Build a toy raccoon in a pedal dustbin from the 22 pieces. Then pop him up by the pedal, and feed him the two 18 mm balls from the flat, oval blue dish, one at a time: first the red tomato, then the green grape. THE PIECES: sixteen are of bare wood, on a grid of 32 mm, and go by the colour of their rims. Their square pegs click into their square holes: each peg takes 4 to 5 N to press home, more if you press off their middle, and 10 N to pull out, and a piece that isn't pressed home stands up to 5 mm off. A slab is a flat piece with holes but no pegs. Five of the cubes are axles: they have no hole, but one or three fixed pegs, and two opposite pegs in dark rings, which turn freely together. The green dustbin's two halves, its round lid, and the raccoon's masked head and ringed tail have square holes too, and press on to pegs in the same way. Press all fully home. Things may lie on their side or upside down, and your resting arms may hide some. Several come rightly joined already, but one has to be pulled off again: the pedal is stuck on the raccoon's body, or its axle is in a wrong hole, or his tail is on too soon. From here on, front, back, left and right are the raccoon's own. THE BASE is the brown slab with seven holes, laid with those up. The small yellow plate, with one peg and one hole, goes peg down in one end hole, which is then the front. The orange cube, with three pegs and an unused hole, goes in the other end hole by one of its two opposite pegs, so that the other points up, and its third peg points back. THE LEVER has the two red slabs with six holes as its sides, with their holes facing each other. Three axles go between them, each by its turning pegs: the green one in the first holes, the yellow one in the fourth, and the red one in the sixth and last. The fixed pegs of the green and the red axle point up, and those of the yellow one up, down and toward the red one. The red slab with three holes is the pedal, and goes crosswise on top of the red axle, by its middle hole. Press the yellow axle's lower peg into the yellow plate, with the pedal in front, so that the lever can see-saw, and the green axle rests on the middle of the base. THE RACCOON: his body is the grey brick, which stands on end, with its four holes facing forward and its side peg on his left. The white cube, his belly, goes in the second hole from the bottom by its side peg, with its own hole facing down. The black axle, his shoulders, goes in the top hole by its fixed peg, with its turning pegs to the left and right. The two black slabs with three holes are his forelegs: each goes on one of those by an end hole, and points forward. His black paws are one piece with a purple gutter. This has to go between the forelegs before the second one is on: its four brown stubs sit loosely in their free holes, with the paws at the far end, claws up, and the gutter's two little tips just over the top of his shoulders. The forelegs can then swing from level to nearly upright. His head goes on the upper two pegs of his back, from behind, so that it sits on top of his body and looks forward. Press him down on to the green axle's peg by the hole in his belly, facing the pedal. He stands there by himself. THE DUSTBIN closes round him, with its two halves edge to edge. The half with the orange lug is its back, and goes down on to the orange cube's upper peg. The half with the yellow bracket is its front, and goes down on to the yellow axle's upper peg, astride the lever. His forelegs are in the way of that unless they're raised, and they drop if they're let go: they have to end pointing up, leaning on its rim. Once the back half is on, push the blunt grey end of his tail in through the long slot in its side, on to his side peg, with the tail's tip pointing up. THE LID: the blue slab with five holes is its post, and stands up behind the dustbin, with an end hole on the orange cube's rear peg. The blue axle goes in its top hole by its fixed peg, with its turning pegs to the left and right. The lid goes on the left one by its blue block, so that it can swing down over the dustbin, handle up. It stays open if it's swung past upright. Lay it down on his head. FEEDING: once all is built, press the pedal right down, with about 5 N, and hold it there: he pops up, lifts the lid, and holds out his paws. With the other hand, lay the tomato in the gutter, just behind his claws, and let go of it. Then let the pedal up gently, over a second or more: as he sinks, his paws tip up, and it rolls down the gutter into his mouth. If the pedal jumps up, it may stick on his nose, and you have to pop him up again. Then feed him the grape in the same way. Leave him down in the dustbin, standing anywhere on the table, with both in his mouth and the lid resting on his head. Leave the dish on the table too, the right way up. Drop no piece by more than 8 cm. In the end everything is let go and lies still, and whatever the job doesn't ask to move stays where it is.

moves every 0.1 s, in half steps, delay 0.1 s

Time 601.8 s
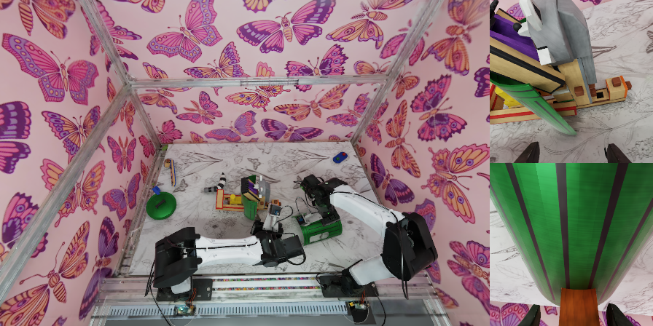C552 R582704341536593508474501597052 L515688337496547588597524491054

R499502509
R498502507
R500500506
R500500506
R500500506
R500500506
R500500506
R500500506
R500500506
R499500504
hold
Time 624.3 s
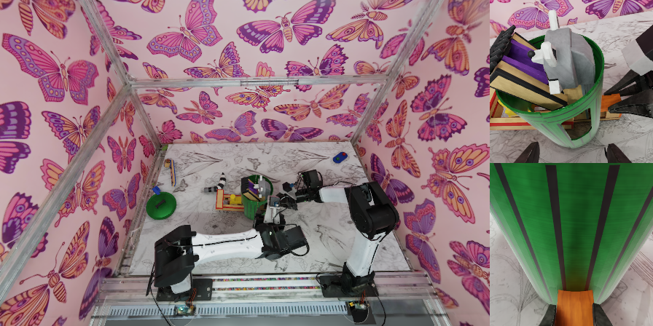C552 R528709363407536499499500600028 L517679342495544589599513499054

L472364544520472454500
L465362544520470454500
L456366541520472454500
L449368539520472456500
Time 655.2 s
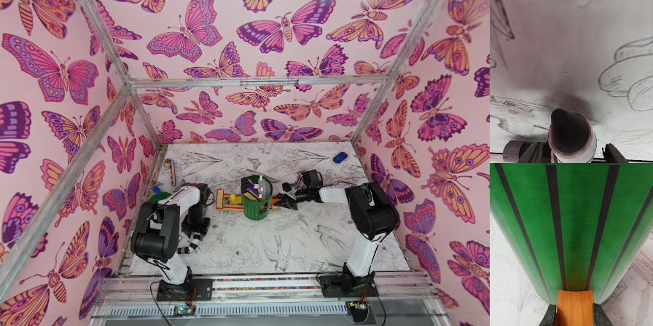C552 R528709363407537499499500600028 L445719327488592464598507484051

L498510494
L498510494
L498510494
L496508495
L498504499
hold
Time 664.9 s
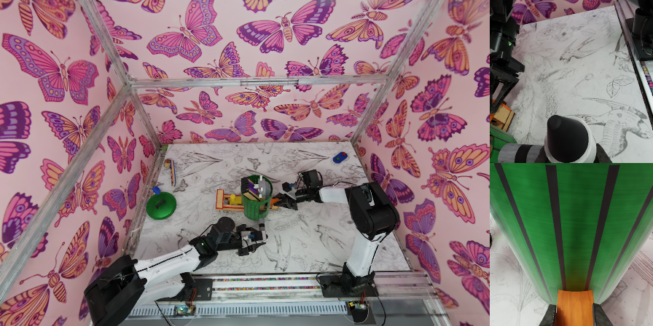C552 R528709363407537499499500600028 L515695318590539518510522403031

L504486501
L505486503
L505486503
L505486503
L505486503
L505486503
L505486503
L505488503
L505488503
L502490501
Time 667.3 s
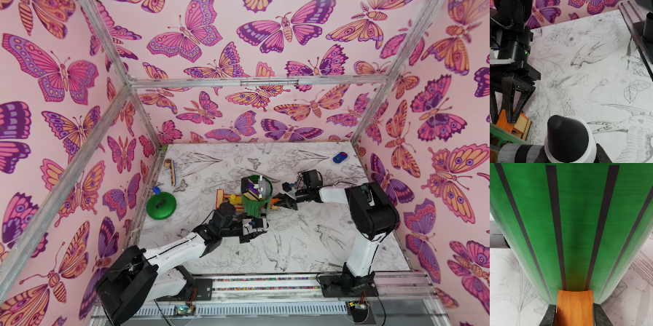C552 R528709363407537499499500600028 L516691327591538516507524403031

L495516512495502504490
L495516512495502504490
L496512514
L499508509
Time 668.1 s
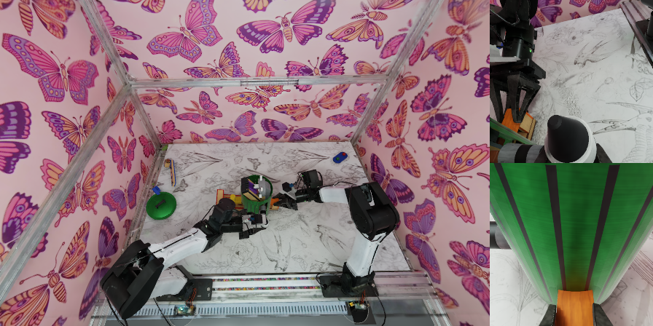C552 R528709363407537499499500600028 L516692331591539515506523403031

L498510501
L498510501
L498510501
L498508501
L498508501
L498508499
L498508499
L498508499
L498508499
L498508499
L498508499
L499506498
L499504498
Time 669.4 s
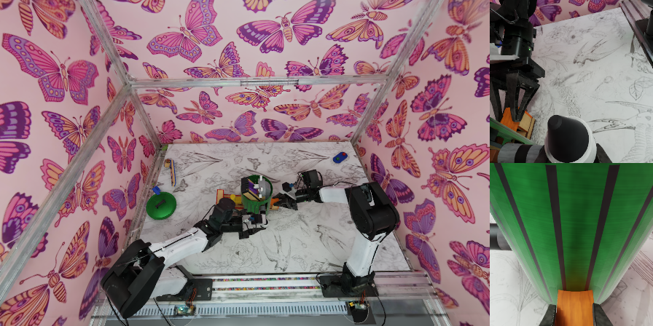C552 R528709363407537499499500600028 L516692331591539514506522403031

hold
hold
hold
hold
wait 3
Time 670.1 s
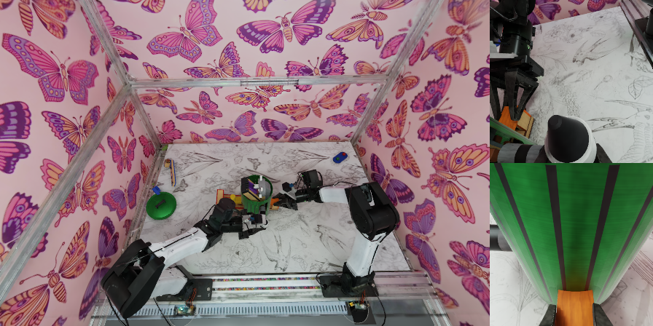C552 R528709363407537499499500600028 L516693330591540514505522403031

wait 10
L499502504498502494490
L497502511496504489490
L496500514498504488490
L497496511501502491490
L499492502502502493490
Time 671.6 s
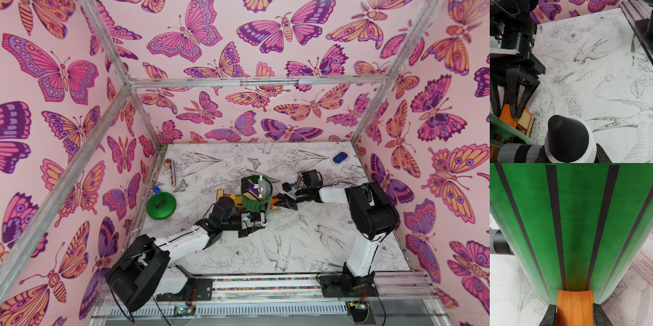C552 R528709363407537499499500600028 L515694332592538513505520402031

L500494500
hold
hold
hold
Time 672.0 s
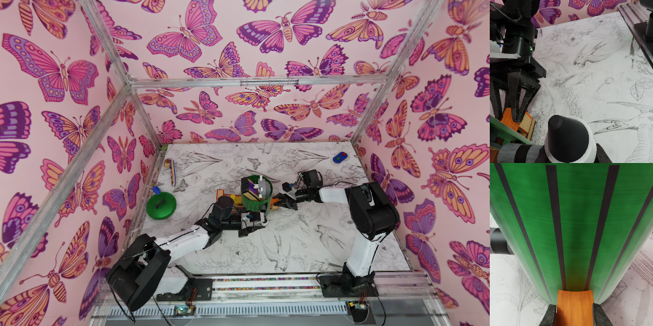C552 R528709363407537499499500600028 L516693332592537512505521402031

hold
hold
hold
L497504497
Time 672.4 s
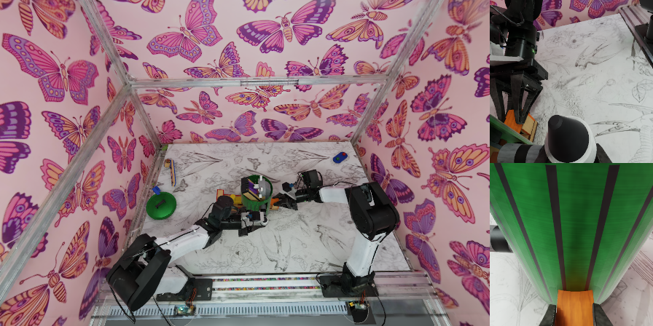C552 R528709363407537499499500600028 L516692333593535512505522402031

L497506497
L497508497
L497508497
L497506497500498500490
L497504497499496498490
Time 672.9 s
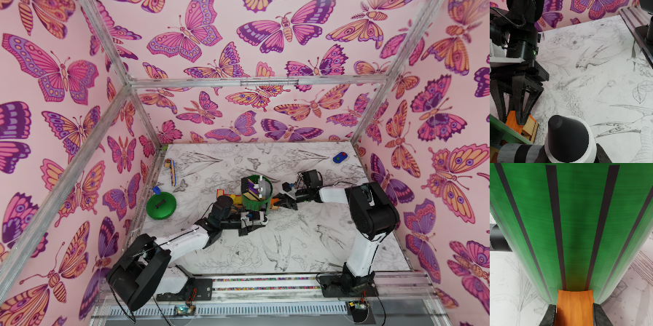C552 R528709363407537499499500600028 L516692333593535512505522402031

L497504497
hold
hold
hold
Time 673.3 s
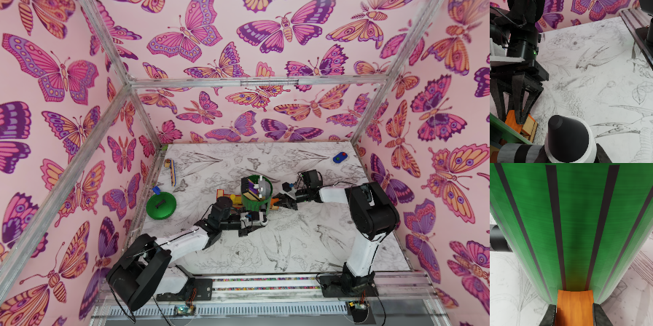C552 R528709363407537499499500600028 L515692333593534513506521402031

hold
hold
hold
hold
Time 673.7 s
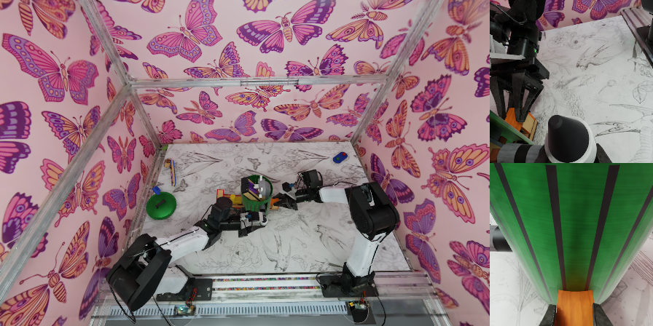C552 R528709363407537499499500600028 L515693333593534514507521402031

hold
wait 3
L499500496498502499490
L498500494
L500500494
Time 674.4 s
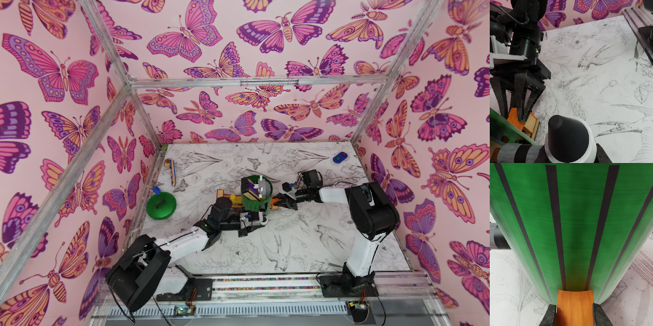C552 R528709363407537499499500600028 L515693333593534515508521403031

L502498493
L501498496
L501498498
L501496498
L501496498
L501496498
L501496498
L503496495
L503496495
L501496496
L501498498
hold
L501500498
L501500498
L501498496
L503498495
L503500495
L501500498
L501500498
hold
L503500495
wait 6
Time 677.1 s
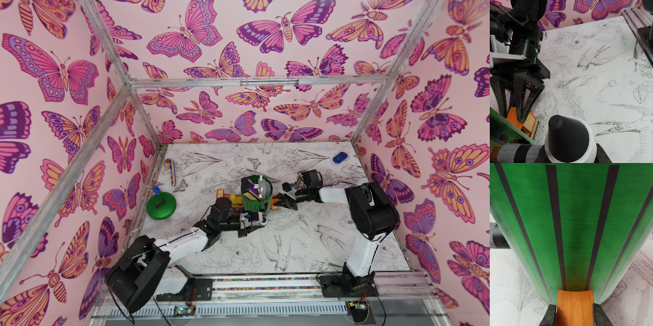C552 R528709363407537499499500600028 L515692333593534515508521402031

hold
hold
hold
hold
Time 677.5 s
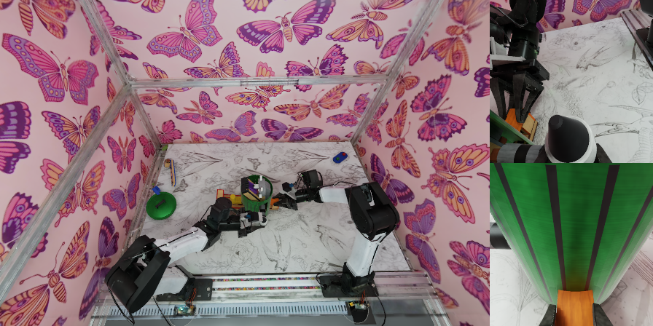C552 R528709363407537499499500600028 L515692332593533514507521402031

hold
L503504497
L505506494499498502490
L505506496
L502504501
L500502506
L498502507
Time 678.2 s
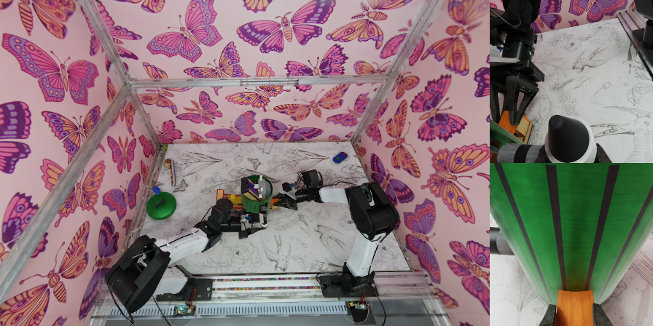C552 R528709363407537499499500600028 L516692331594533512506520402031

L498502507
L498502507
L498502507
L500502506
L500502506
L499502504
hold
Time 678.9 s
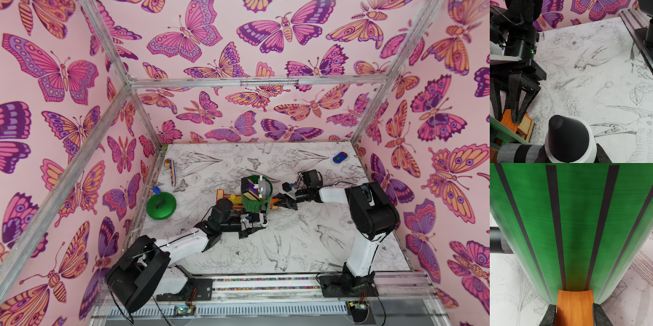C552 R528709363407537499499500600028 L516693331593534513507520402031

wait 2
L500500494496502499490
L500500487491504499490
L500500487491504499490
L500500487493506498490
L500500492498504499490
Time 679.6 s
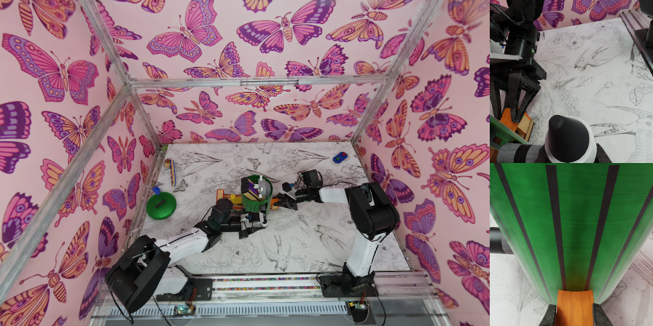C552 R528709363407537499499500600028 L516693331593534513507518402031

L498500499498500501490
L495500504500498500490
L496500507
L495500510502496501490
L495500512
L496500514505496503490
L495500516507494502490
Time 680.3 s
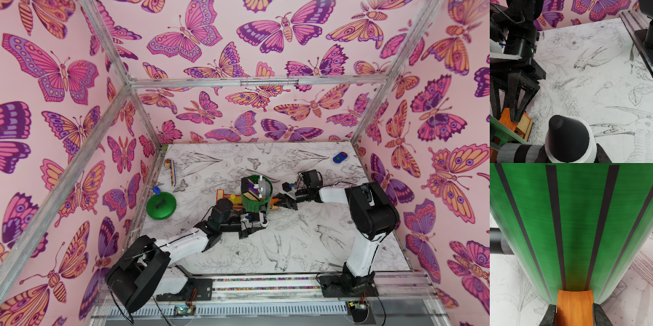C552 R528709363407537499499500600028 L516693331593534513508518402031

L493500519507494502490
L494498521509494501490
L494498523509494501490
L494498523509494501490
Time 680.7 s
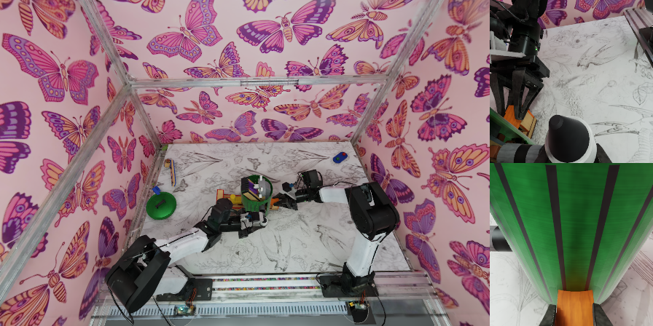C552 R528709363407537499499500600028 L515693332593534515509519402031

L496496520509494501490
L496494516509496501490
L496494516508496500490
L496494516508496500490
L498494515508496500490
L496496516506496500490
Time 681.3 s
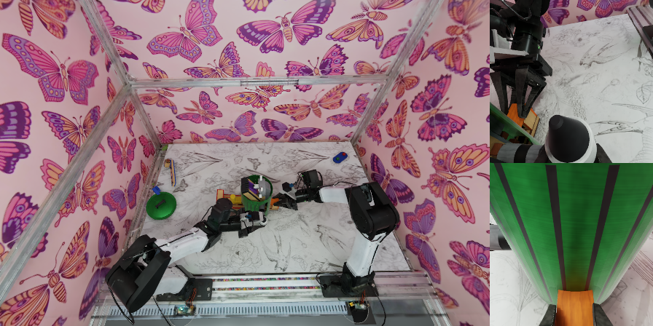C552 R528709363407537499499500600028 L515693333592535517510520403031

L496496514506496500490
L498496513506498500490
L498496513506498500490
L498496513506496500490
L498496513506496500490
L496496514506496500490
L498496513506498500490
L498496513506498500490
L498496513506498500490
L498496513506498500490
L498496513506498500490
L498496513504496501490
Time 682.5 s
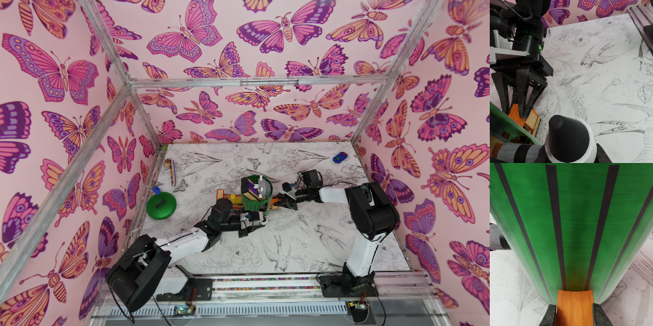C552 R528709363407537499499500600028 L515693334592535517511521403031

L497494511
L497494509
L499494509
L499494509
L499494509
L499494509
L499494509
L499494509
L499494509
L499492509
L499490511503496497490
L501490510503496497490
L504488511505496496490
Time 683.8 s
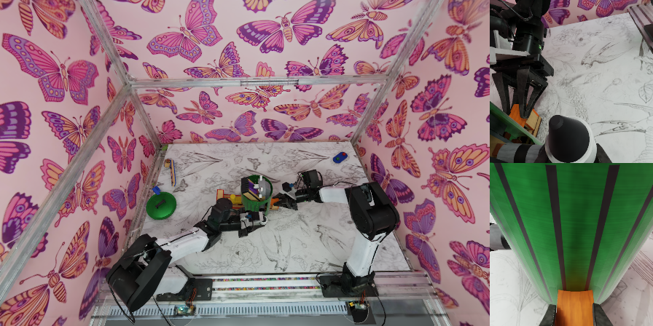C552 R528709363407537499499500600028 L515693334592534518510522403031

L504488513506494498490
L503488516506494498490
L503486518508492498490
L504486520508492498490
L505484522508492498490
L505484522510490497490
L503484522510490497490
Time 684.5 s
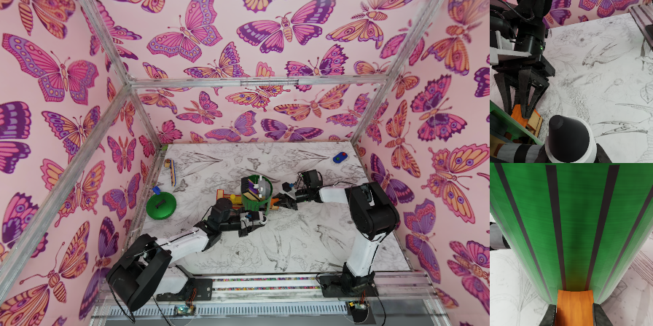C552 R528709363407537499499500600028 L515693334592534518511522403031

L503482522510490497490
L503484522510490497490
L503484522510492497490
L503484522510492497490
L503484522510492497490
L503482522510492497490
L503482522510492497490
L503482522508492498490
L503482522508492498490
L502484520508492498490
L502484520508492498490
L502482520508492498490
L502484520508492498490
L502484520508492498490
L502482520508492498490
L502482520508492498490
L502482520508492498490
L502482520508492498490
L502484520508492498490
L502484520508492498490
L501484518508492498490
L501484518510492497490
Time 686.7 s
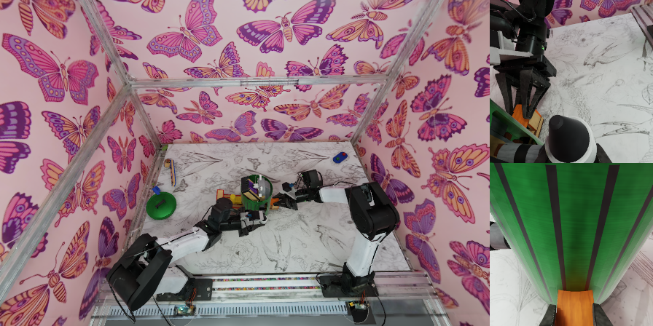C552 R528709363407537499499500600028 L515693335592534519512522403031

L501484518510492497490
L501484518510492497490
L501484518510494497490
L501484518510494497490
R496500489496496501490 L496484526510490497490
R491500478494492502490 L492484534510488497490
R489500472492492502490 L489478545513486496490
R490502467489490505490 L486472558518482497490
R490502461487488506490 L485468567522478497490
R488502455485488505490 L483464576527474498490
R487502450481486508490 L480460579529472498490
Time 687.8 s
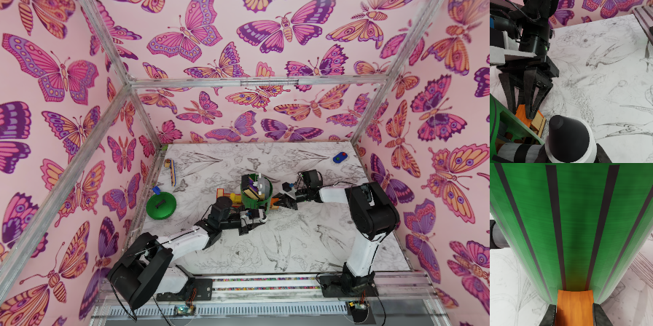C552 R528709364407537500499499600028 L515693336592534519512522403031

R487502445481484508490 L480456584532470496490
R486502446481484508490 L478458580532470496490
R487502445481484508490 L478458580530470497490
R487502445481484508490 L478458578532470496490
R487502445481484508490 L478458580532470496490
R491502457485488507490 L485466561525476499490
R494502466487490506490 L489474547520482498490
R496502474489492504490 L491480538516486499490
R496502474490494503490 L492482536516488499490
R498502480490494503490 L494484527512490498490
R499500484492496502490 L494488521510492499490
R500502485492496502490 L495492516508494500490
R501502489494498502490 L497494509506496500490
R501502491 L497496505504498501490
R500502492496498501490 L497498503502500499490
R500502494 L498500499
R501500496498500499490 L499502496500502500490
L499502496
R501500496 L499502496
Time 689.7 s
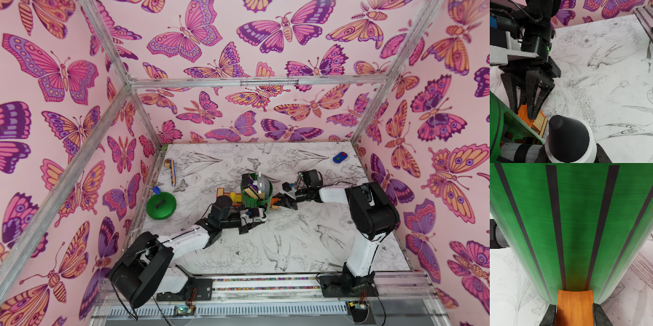C552 R528709364407537500499499600028 L515692337592534519512521403031

R501500496
R501502496
R501500496
R501500496
R501500496
R501500496
R501500496
R501502496
R501502496
R501500496
R501502496
R501502496
R501500496
R501500496
R501502496
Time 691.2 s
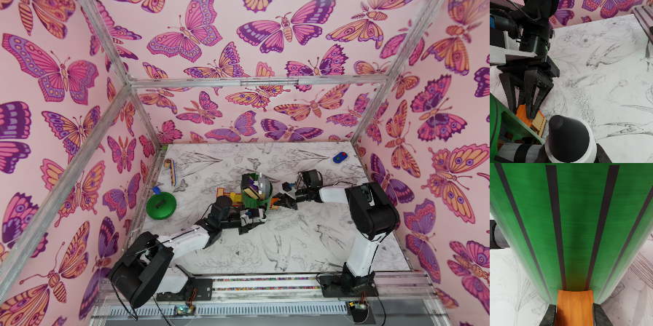C552 R528709364407537500499499600028 L515693336592534519512522403031

R501500496
R501500496
R501502496
R501502496
R501502496
R501500496
R501500496
hold
R501502496 L499500498
L499500496
L498502494
L498502492
L499504490
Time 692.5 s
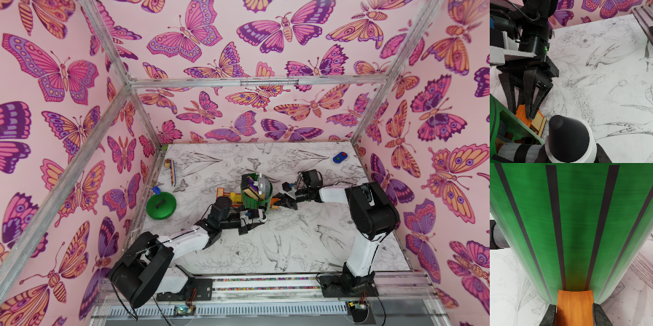C552 R528709364407537500499499600028 L515693336592533519512522403031

L499504490498500499490
L499504490
L500504492
L500504492
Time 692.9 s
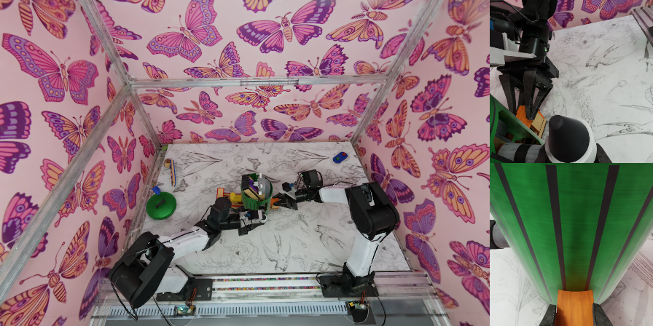C552 R528709363407537499499500600028 L515693336593532519512523403031

L500504492
L500504492
L500504492
L500504492
L500504494
L500504494
L500504494
L500504494
L500504494
L500504494
L499504496
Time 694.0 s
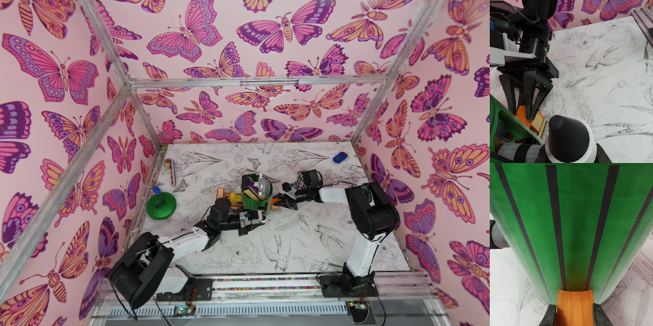C552 R528709363407537499499500600028 L515693335593532519512523403031

L499504496
L499506496
L499506496
L499506498
L499506498
L499506498
L499506498
L499506498
L499506498
L499506498
L499506498
L499506498
L499506498
R500500500500500500523 L501506498
R500500500500500500523 L501506498
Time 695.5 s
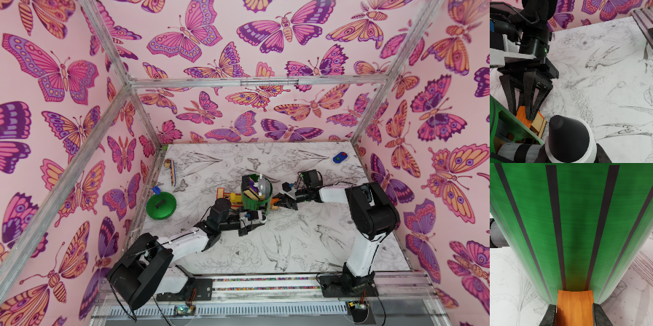C552 R528709363407537499499500600029 L515692335593532519512523403031

R500500500498500501520 L501506498
R499498504 L504504499
R497496505 L504504499
R498494507 L504504499
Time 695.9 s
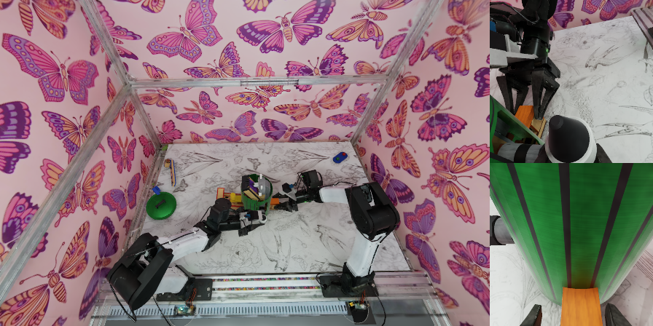C552 R528710362407538498498501600050 L515693335593532519512523403031

R498494507 L504502499
R498494507 L504502499
R496494507 L504502499
R496494507 L504502499
R497494509 L504502499
R497494509 L504500499
R499494509 L504500499
R499494509
R497494509
R497494509
R497494509
R497494509
R497494509
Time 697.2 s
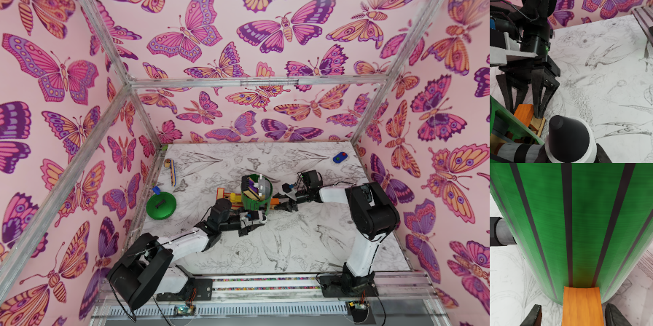C552 R528710362407538498498501600050 L515693335592533520513522403031

R497494509
R497494509
R497494509 L502496499
R497494509 L502496499
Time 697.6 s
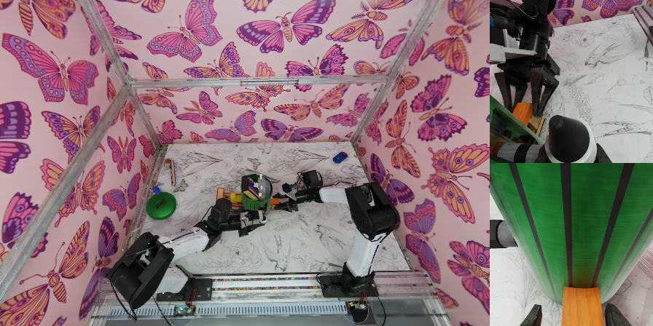C552 R528710362407538498499501600050 L515694335592533519513521403031

R498494507 L502496499
R497496505 L502496499
R499496504
R499498502
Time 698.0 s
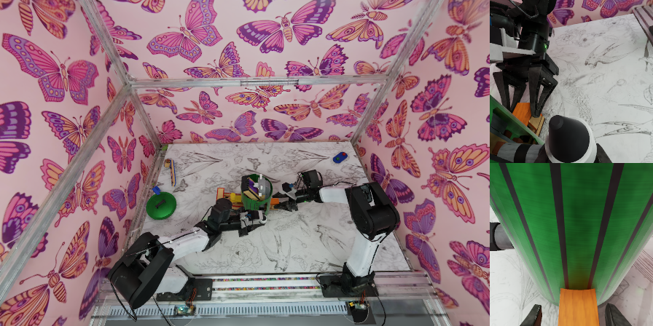C552 R528710363407537499499501600050 L515694335592533519513521403031

L501496502
L501496502
L501496502
L502496499
L503496495
L505496488
L503496491
L502496485502500501490
L500496481503502503490
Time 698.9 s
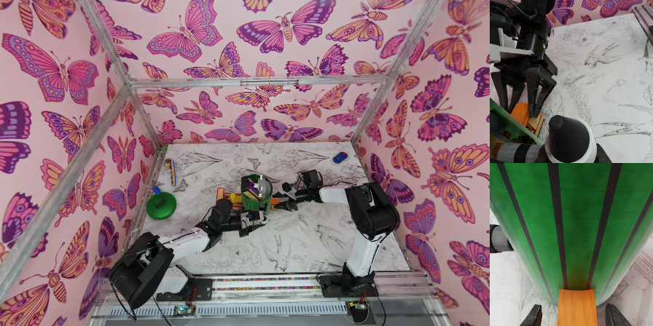C552 R528710363407537499499501600050 L515694335592534520513521403031

L499496482
L498500480504504505490
L495504478502504508490
L498504480502504506490
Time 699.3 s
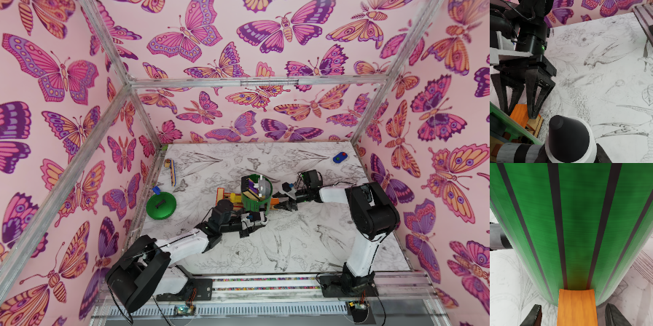C552 R528709363407537499499501600050 L516693333592535520513522403031

L497500484503504503490
L496502489
L497500490
L497500490
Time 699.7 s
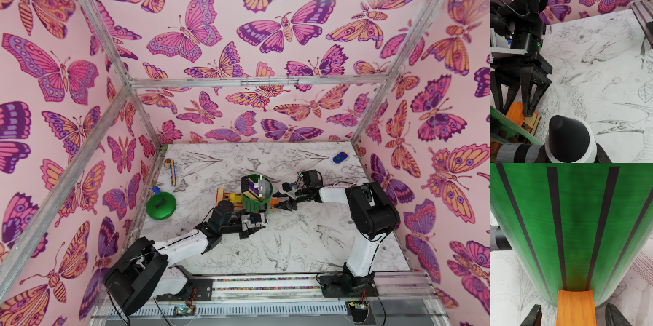C552 R528709363407537499499501600050 L515694332591536520512522403031

L499498490
L499498490
L499498490
L499498490
L499498490
L499498490
L499498490
L499498490
L498502492
L498504492
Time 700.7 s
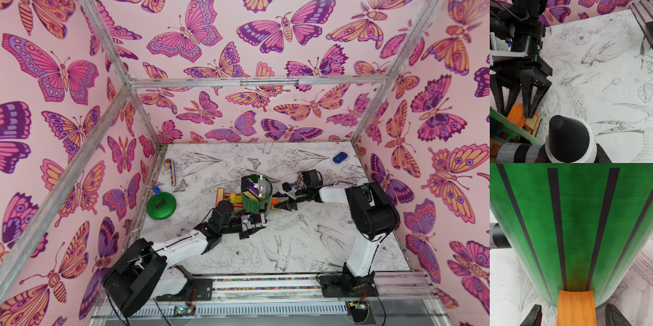C552 R528709363407537499499501600050 L516693332591536520512524404031

L498506494
L498506494
L498506494
L498506494
L498506494
L498506494
L498506494
L498506494
L498504494
L499502496
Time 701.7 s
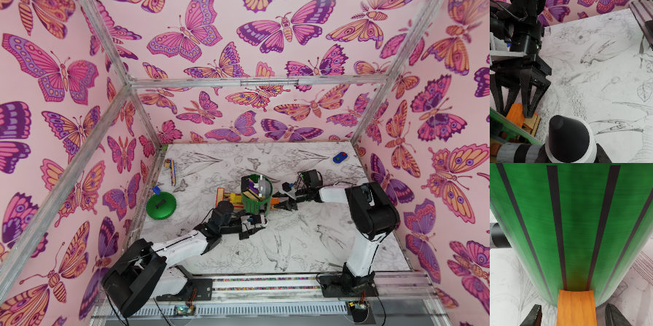C552 R528709363407537499499501600050 L515693332591536520511524404031

hold
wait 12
L500500506
L499498511
L502498512498500501490
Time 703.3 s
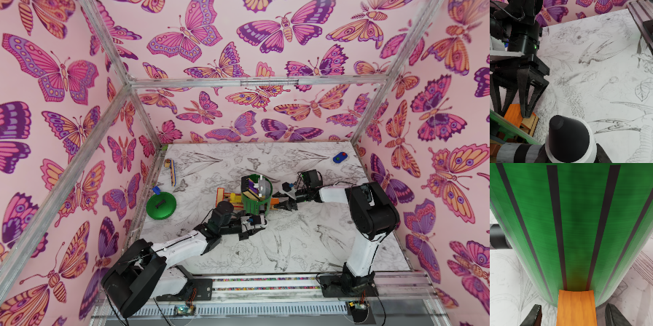C552 R528709363407537499499501600050 L515693331591536519510524403031

L503496516
L503496518
L506492519
L506490519
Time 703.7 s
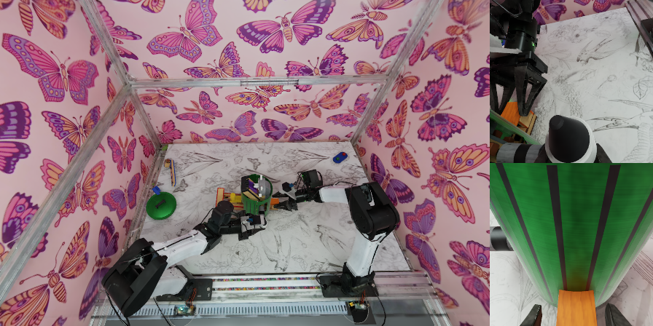C552 R528709363407537499499501600050 L515694331591537517509522403031

L505488517
L505488517
L507490515
L507488515
L505490515
L505490515
L507490515
L505490515
L505490515
L505490515
L505490515
L507490515
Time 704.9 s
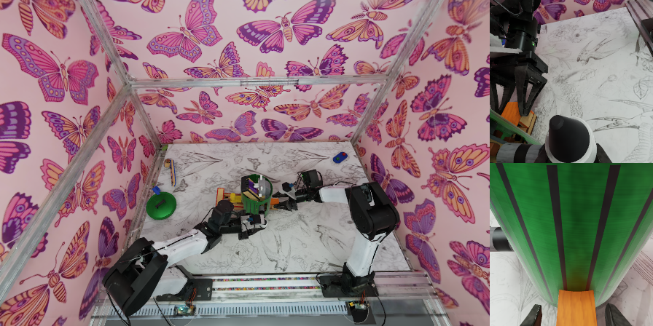C552 R528709363407537499499501600050 L515694332591537517509522403031

L506490513
L503494510
L502496506
L502496506
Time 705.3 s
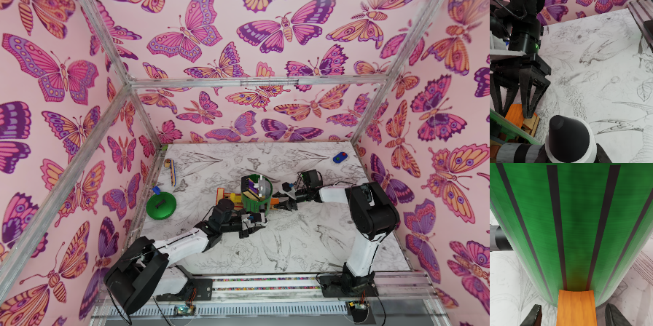C552 R528709363407537499499501600050 L515693333591537518510523403031

L502496506
L502496506
L502496506
L502496506
L502496506
L501496504
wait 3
L500502500
L502502501
L501502504
L502502506
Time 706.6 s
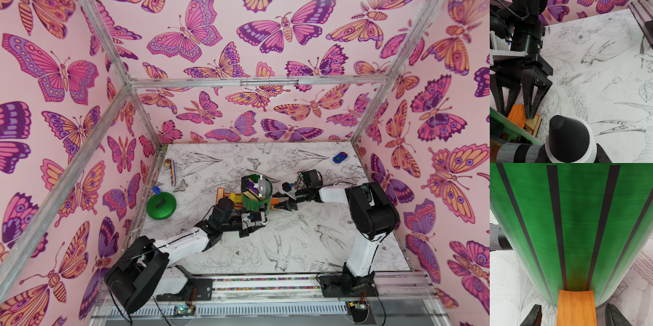C552 R528709363407537499499501600050 L516693333591537518510522403031

L500498508
L501498510
L501496510
L502498508
